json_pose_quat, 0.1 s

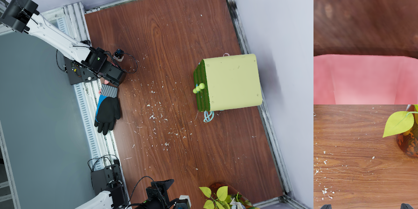R 253 -304 243, 70 1 -72, 0 -100 0, 61. L 104 204 14, 0 -1 -100, 69 -72 1, 87. Camera 269 -38 915, 1 6 -100, 97 -25 -1
{"right": {"position": [0.253, -0.304, 0.243], "rotation": [0.003, -0.927, -0.001, -0.376], "gripper": 0.061}, "left": {"position": [0.104, 0.204, 0.014], "rotation": [0.006, 0.928, 0.374, -0.001], "gripper": 0.087}}

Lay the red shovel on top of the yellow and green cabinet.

{"right": {"position": [0.254, -0.304, 0.243], "rotation": [0.001, -0.927, 0.002, -0.376], "gripper": 0.062}, "left": {"position": [0.103, 0.207, 0.012], "rotation": [-0.003, 0.930, 0.367, -0.001], "gripper": 0.088}}
